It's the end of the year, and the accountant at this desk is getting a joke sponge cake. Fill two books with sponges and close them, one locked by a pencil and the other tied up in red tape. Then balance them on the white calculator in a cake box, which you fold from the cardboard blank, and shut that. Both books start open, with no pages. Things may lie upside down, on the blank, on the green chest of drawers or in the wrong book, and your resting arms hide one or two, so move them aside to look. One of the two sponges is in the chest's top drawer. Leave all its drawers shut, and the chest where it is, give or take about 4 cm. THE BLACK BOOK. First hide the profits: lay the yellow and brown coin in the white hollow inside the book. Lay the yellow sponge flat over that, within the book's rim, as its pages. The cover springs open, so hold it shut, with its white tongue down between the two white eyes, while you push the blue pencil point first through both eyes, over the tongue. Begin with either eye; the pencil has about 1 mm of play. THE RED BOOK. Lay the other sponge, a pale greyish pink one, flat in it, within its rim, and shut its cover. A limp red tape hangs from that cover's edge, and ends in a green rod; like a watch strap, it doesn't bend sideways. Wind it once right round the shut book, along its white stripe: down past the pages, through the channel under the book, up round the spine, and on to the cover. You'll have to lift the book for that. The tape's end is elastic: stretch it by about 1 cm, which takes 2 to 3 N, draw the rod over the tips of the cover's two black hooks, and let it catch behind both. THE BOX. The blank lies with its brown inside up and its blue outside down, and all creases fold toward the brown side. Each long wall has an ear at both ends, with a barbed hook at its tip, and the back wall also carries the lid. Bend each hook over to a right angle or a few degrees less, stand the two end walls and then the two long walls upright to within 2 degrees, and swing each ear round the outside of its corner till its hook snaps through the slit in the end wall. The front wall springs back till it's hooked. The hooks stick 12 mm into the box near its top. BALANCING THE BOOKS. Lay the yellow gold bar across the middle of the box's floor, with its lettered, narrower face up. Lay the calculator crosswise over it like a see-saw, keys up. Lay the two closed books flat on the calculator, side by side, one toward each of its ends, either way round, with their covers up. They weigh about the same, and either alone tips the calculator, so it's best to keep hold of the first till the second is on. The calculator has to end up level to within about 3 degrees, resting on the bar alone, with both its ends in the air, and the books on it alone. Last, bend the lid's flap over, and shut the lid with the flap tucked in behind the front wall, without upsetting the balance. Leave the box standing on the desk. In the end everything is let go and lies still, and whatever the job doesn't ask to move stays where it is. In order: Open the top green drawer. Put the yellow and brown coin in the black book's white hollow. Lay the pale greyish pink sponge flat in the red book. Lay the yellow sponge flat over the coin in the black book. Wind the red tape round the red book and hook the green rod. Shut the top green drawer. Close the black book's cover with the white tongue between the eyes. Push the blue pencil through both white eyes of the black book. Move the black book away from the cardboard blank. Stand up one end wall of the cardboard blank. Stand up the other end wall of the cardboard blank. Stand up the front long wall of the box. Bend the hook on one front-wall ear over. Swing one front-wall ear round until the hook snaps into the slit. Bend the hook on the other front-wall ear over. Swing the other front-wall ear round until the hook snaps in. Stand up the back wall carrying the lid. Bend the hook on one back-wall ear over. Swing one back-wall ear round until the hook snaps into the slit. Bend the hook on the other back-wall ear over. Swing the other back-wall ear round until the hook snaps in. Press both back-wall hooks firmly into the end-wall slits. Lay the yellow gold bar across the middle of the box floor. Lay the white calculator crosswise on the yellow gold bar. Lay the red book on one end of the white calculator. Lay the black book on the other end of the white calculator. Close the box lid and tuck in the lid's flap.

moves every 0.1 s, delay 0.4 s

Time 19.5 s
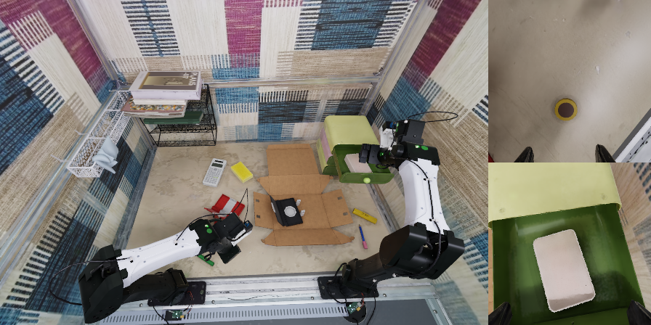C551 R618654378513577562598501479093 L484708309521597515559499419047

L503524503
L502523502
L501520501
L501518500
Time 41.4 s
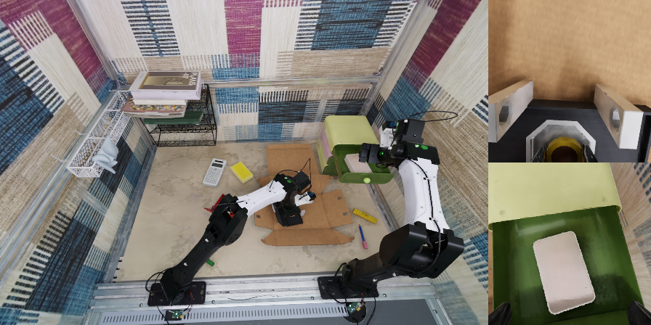C551 R618654379513577563598501479093 L546722353523597505527498404026

L502498504501499499490
L502498504
L502497504
L502497504
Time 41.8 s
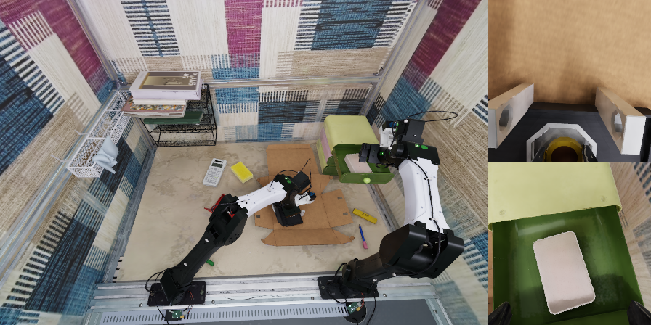C551 R618654379513577563598501479093 L547722353523597505526499404026

L502497504
L502497504
L502497504
L502497504
L502497504
L501498503
L500500502
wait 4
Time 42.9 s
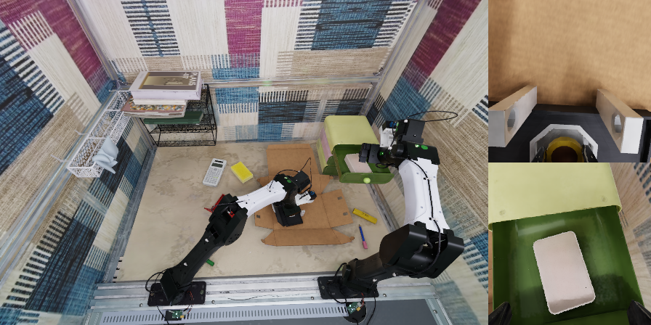C551 R618654379513577563598501479093 L547721354524597506526499404026

hold
L500500501500500500514
L500500501500500500508
L500500501500500500507
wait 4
L500488499
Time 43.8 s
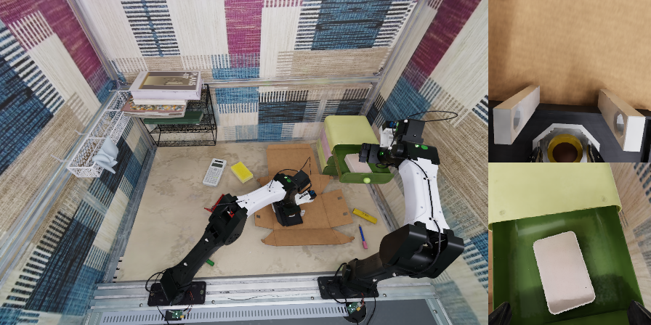C551 R618654379513577563598501479093 L547721354524597506527499404034

L499474498
L499472497498500502500
L496480495497500504500
L493490492496500506500
L489501489494500508500
L489503489494500508500
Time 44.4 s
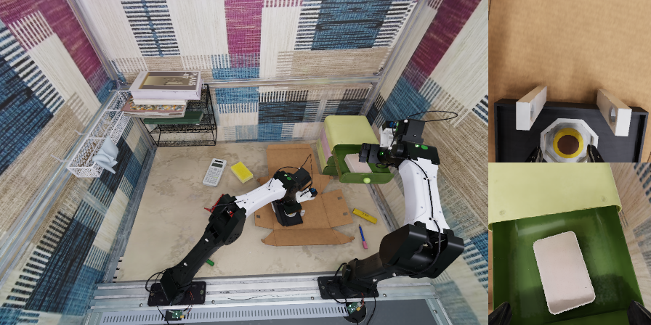C551 R618654379513577563598501479093 L548715355526596507527500404034

L491499490495500506500
L492501491496500505500
L492505491496500505500
L494505493497500503500
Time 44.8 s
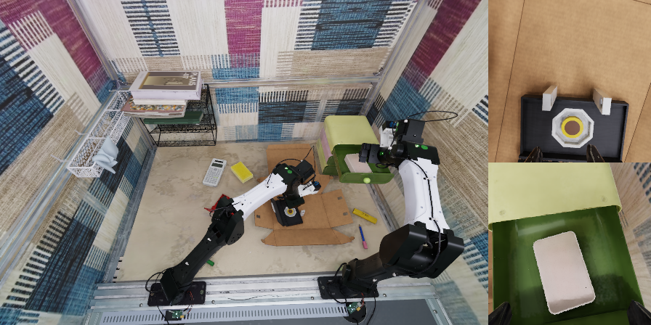C551 R618654379513577563598501479093 L549707356527596508527501404034

L497501496499500502500
L499501496
L501496498
L500498498
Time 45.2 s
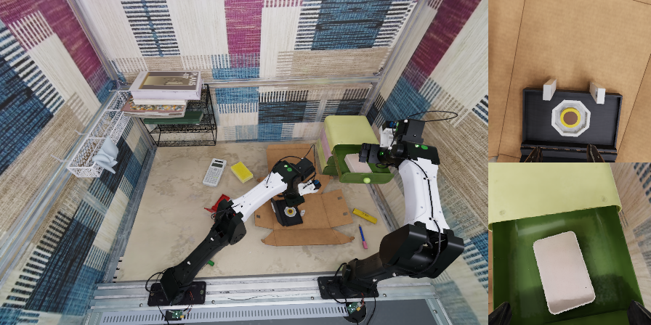C551 R618654379513577563598501479093 L548704356525597507527500404034

L499502497
L499507496
L498508496
L498508496
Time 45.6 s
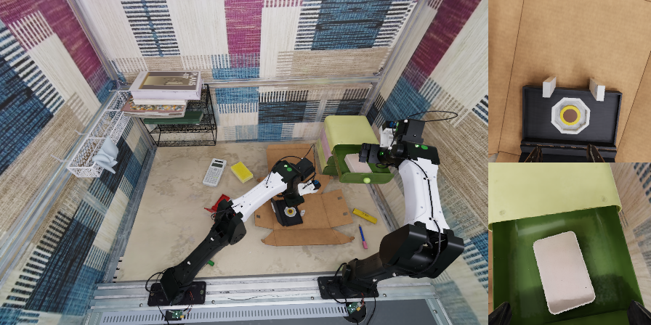C551 R618654379513577563598501479093 L547703356525597507527500404034

L499508496
L499508496
L499508496
L499508497
L499507497
L499506498
L499506498
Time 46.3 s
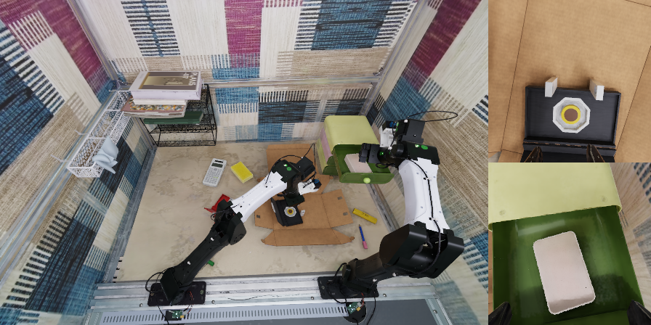C551 R618654379513577563598501479093 L547702356525596508527500404034

R499503503497498500500 L500494499502500496500
R498507506493495500500 L501483500505501491500
R497509510489490501500 L497460503510497487500
R494511511485487501500 L503430512516494480500
R492512510481483501500 L481431512516488483540
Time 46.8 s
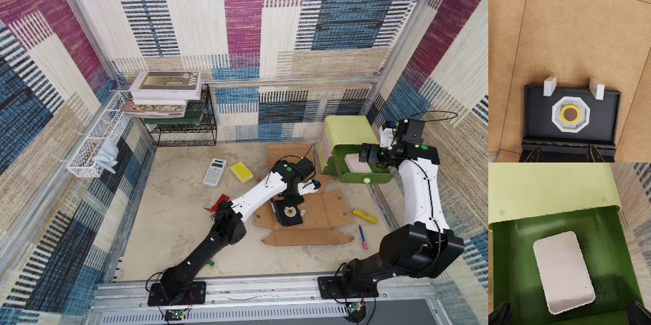C551 R618654379513577563598501479093 L547704355524597507527500404034

R491514507478480501500 L455449509511483491540
R490515503479480502500 L432474504506479498540
R488518497479481503500 L428485505503478501521
R487517491482485503500 L427491501504478500511
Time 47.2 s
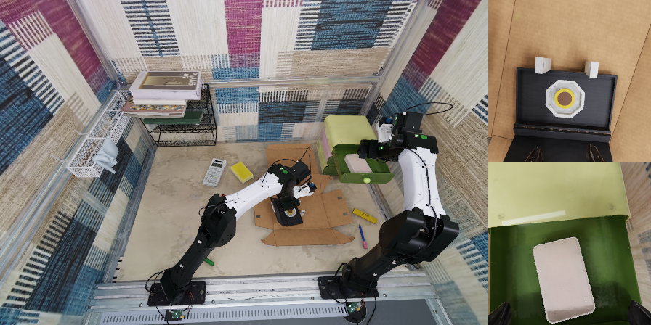C551 R619655384509582557599500486093 L542700352526596510530502405044

R488513489485488503500 L429489499506479497500
R488510488489491503500 L428487498509479494500
R489508489492494503500 L429485500511479492500
R492505490495497502500 L431485501512480491500
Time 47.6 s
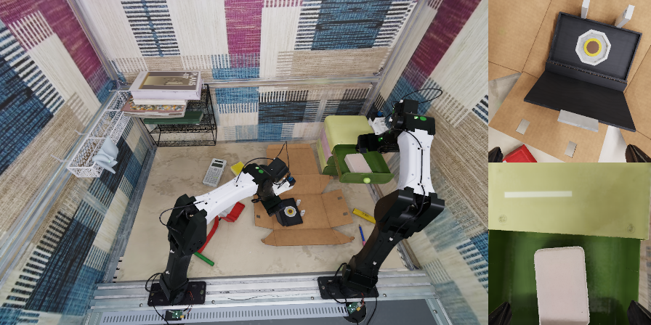C551 R619657390501590544600498502093 L519694351522596518548505412094

R495501492497499500500 L433488501511481490500
R496500493 L435490499511484489500
R496500493 L436491498510485489500
R496500493 L436491497510487489500
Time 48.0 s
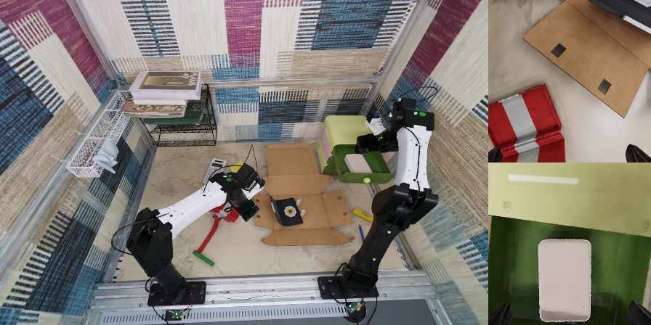C551 R618658389498593538600499508093 L493694347518595525566507426094

R496500493 L436491497511488490500
R496500493 L435494497511489490500
R496500493 L435496496511490490500
R496500493 L448502498511493491500
